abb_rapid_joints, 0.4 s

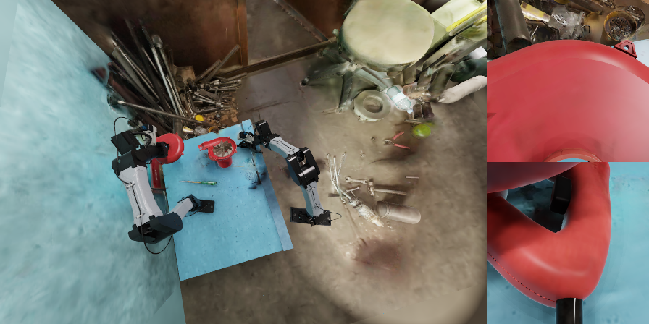R joints 34 139 95 -7 -53 -38, 380 98 34, -13 87 -47, 99 9 -10, 12. L joints 33 71 72 -59 14 20, 275 452 236, 56 8 -83, 16 -99 1, 41. Camera 67 -5 885, 24 9 -97, 9 -99 -7
T_ROB_R: MoveAbsJ [34.2,139.0,95.3,-7.1,-52.7,-37.9], vmax, fine, tool0;
T_ROB_R: g_MoveTo 11.8;
T_ROB_L: MoveAbsJ [33.3,70.9,72.1,-59.5,13.7,19.9], vmax, fine, tool0;
T_ROB_L: g_MoveTo 41.0;

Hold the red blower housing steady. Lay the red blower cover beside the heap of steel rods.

T_ROB_R: g_MoveTo 0.0;
T_ROB_L: MoveAbsJ [41.6,71.8,50.9,-39.0,24.0,34.3], vmax, fine, tool0;
T_ROB_L: g_MoveTo 0.0;
